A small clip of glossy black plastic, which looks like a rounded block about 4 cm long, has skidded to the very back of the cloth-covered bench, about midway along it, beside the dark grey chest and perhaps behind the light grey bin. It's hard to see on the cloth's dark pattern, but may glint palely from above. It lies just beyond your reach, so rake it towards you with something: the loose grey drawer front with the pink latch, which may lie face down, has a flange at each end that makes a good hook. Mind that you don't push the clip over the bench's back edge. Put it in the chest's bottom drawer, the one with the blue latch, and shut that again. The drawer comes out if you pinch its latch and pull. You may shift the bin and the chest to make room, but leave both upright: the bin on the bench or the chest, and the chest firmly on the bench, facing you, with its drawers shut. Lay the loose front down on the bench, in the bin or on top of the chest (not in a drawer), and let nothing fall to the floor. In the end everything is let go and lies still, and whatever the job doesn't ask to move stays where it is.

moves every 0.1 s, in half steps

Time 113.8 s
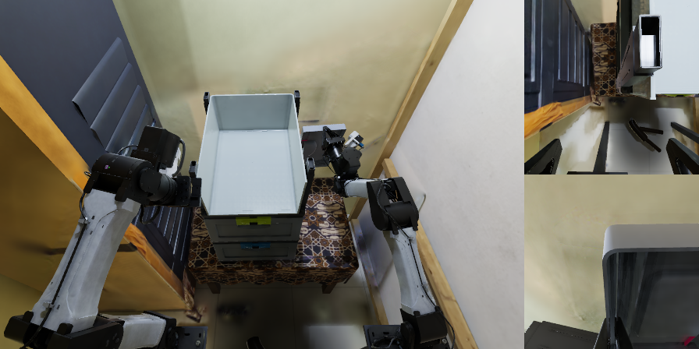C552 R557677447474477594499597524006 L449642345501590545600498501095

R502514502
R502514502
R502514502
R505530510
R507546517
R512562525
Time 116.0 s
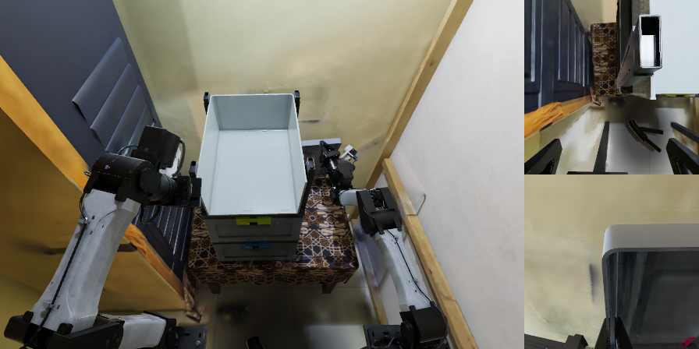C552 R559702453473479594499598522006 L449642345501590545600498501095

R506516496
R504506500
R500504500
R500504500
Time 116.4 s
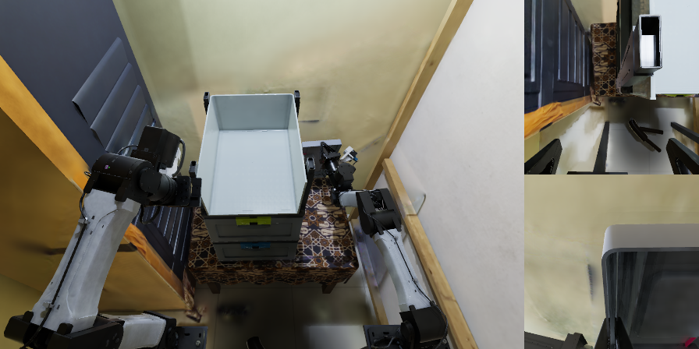C552 R560703453473478594499597523006 L449642345501590545600498501095

R500504500
R500504500
R500504500
R500504500
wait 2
R500504500
hold
R497504490
R496502480496502498495
R496502470494504498495
R494500468490504499495
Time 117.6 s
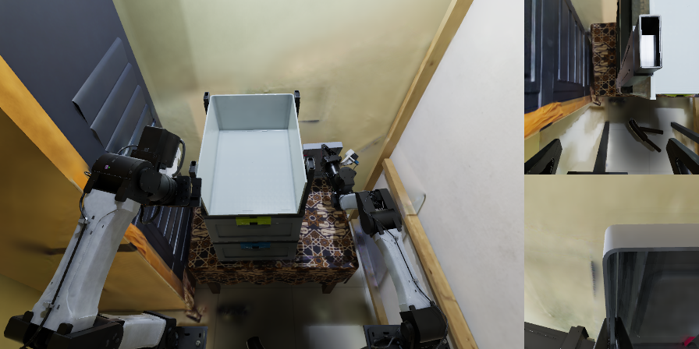C552 R561704449474475593499597525006 L449642345501590545600498501095

R494496470486504497495
R490496471482504497495
R487494467480502498495
R485494465478500498495
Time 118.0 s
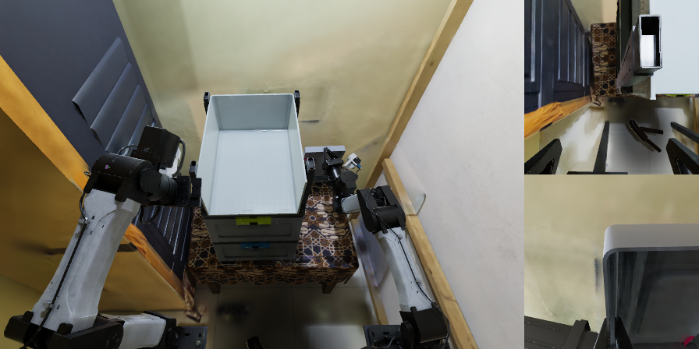C552 R562703444477479595500598522006 L449642345501590545600498501095

R485494461476498498495
R485494459476496498495
R485496457476496498495
R483496457476496498495
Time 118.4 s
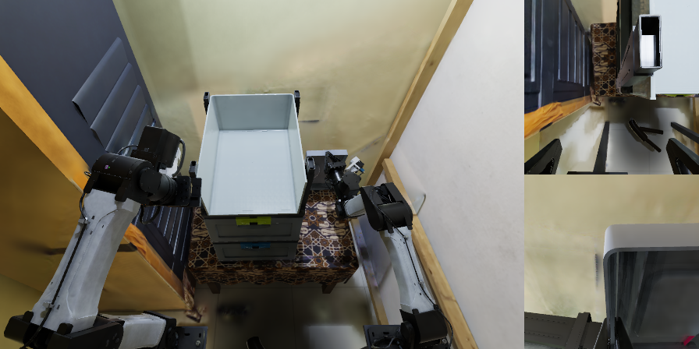C552 R563702437478486597501599515006 L449642345501590545600498501095

R481498455476496498495
R481498455476494500495
R482498453476494500495
R482500453476494500495
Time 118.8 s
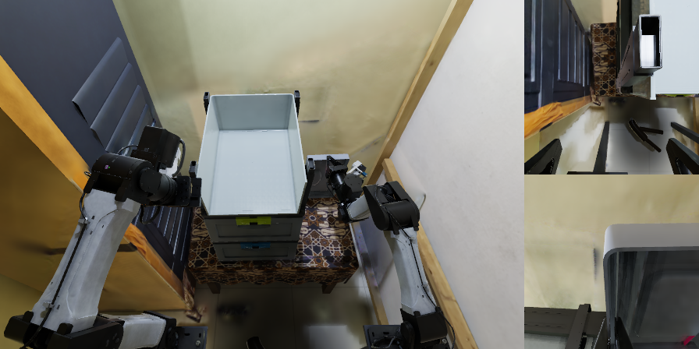C552 R563702431478493597502600508006 L449642345501590545600498501095

R482502451476494500495
R482502451476496500495
R482504449474496500495
R484504449474496500495
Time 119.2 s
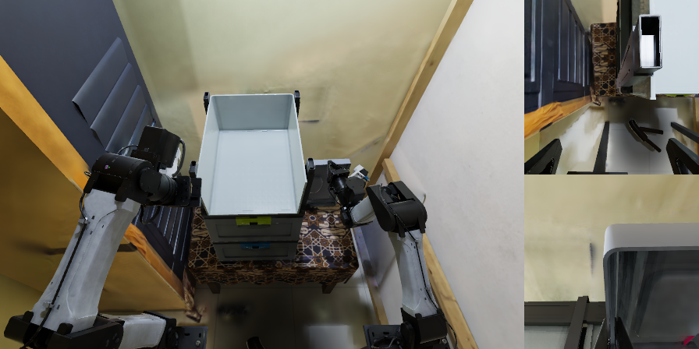C552 R563702424478500598502600500006 L449642345501590545600498501095

R487504455476496500495
R487506461478496502495
R488506471482496501495
R486504479486496501495
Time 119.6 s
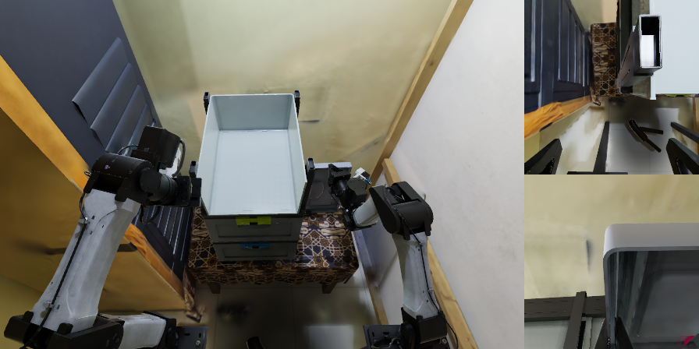C552 R563702420478505597503600496006 L449642345501590545600498501095

R485504483488496501495
R485504483488496501495
R485504483488496501495
R485504483488496501495
R487504487488496501495
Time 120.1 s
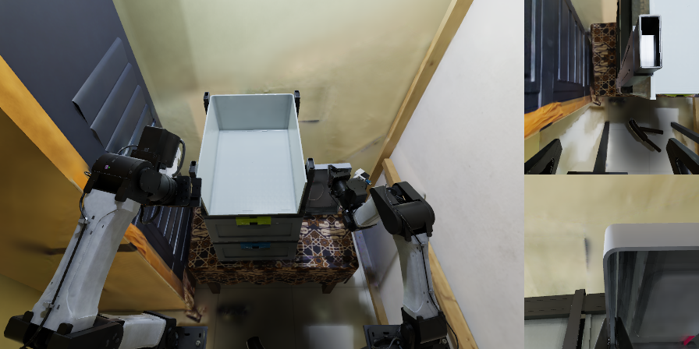C552 R562702419477507597503600493006 L449642345501590545600498501095

R491504493492496503495
R498504498
hold
hold
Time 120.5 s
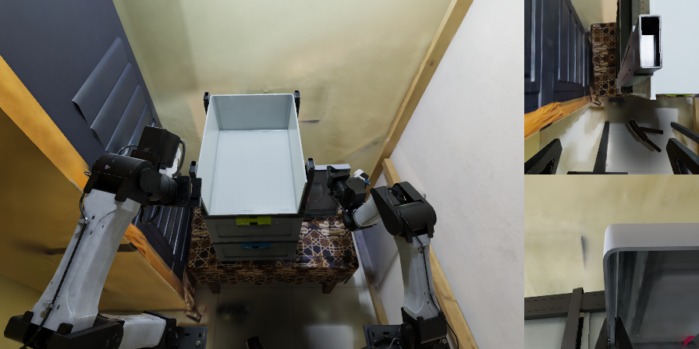C552 R561702418477510597502600491006 L449642345501590545600498501095

hold
hold
hold
hold
hold
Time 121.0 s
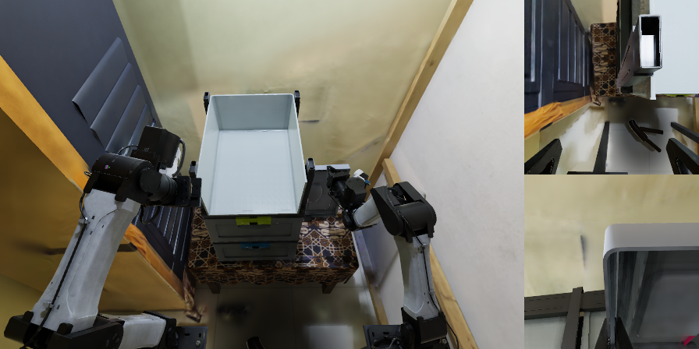C552 R561702418476510597502600490006 L449642345501590545600498501095

hold
hold
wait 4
R501484518
R503468534
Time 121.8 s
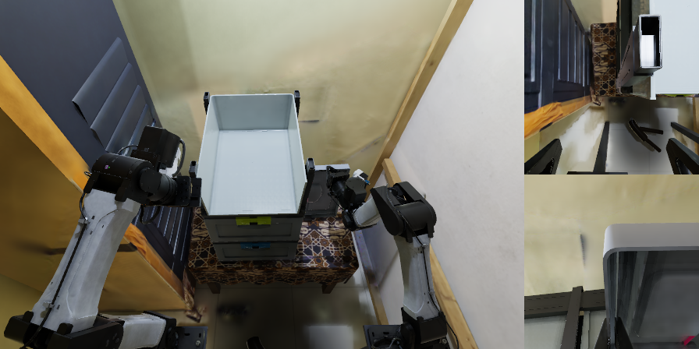C552 R560702419476510596502599490006 L449642345501590544600498501095

R511430545498502500495
R522394548496506500495
R542384531484512499495
R555388516472518500495
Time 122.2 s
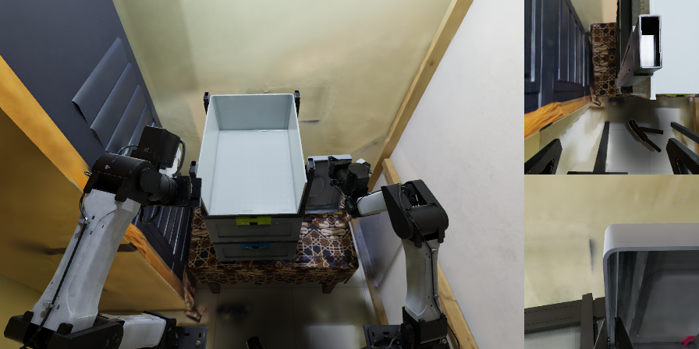C552 R562691423476516596502599484006 L449642345501590544600498501095

R560446491454522501495
R558508478440522501495
R558564468430524501495
R559592461424526502495
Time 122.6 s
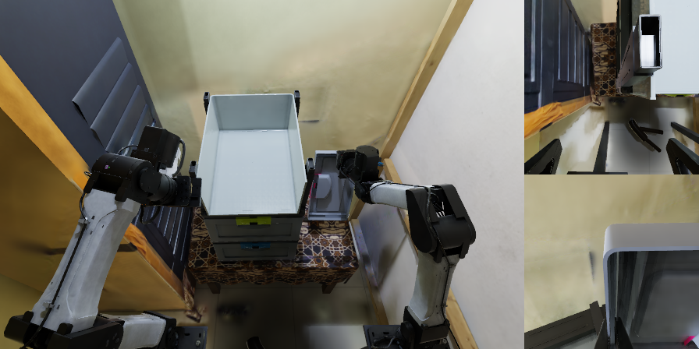C552 R568688420482539590499592460006 L449642345501590544600498501095

R559596463426526502495
R558586466430524503495
R554590474432522503495
R552612474430520505495
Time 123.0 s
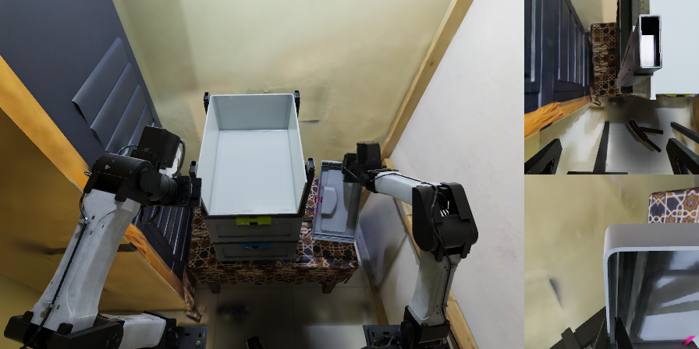C552 R574695416488562578492577437006 L449642345501590544600498501095

R546646470424518506495
R543670459418516508495
R537676453417512510495
R534668449419512512495
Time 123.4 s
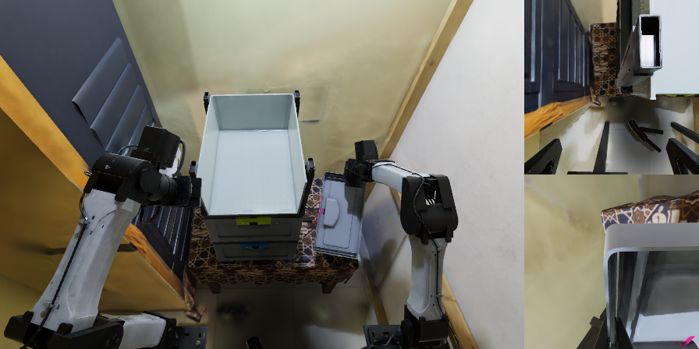C552 R580716416489585552484550415006 L449642345501590544600498501095

R528666448423510516495
R524668442423508518495
R517670437427506520495
R513668431429504519495
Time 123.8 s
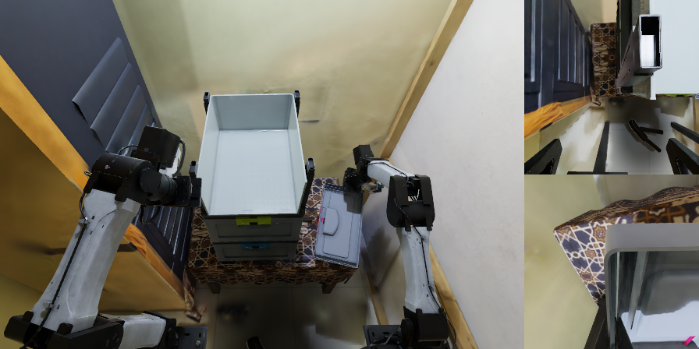C552 R583738416483594529478525406006 L449642345501590544600498501095

R509652429439504517495
R505636433449504512495
R503618438460502507495
R502606446470502504495
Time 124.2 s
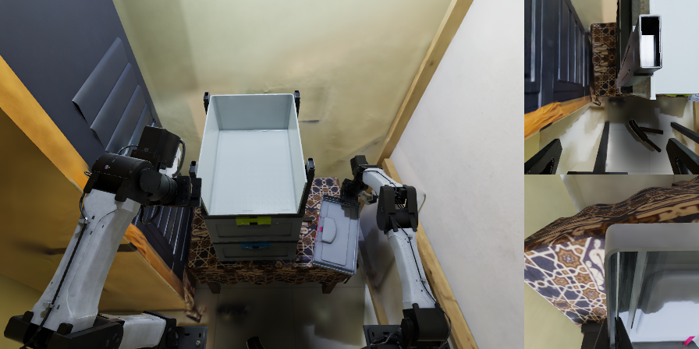C552 R584757414478596515476510403006 L449642345501590544600498501095

R502594450476502502495
R505586456480504502495
R505576465484504499495
R506570469486504499495
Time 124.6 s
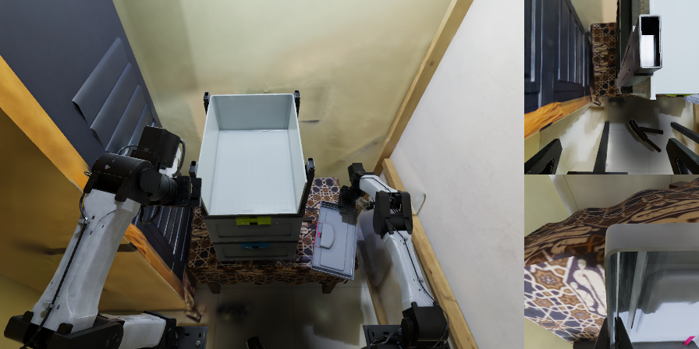C552 R583765412477596513476508403006 L449642345501590544600498501095

R506564471486504499495
R506562467486504499495
R505552463484504499495
R505548462484504499495
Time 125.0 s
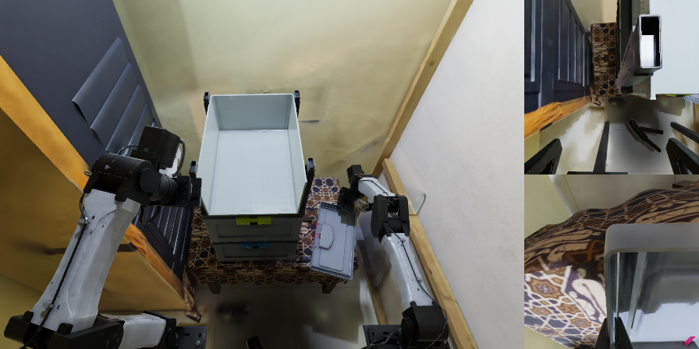C552 R583769413477596514476508403006 L449642345501590544600498501095

R507546461486502499495
R507544461486502499495
R507544461486502499495
R506540467488502499495
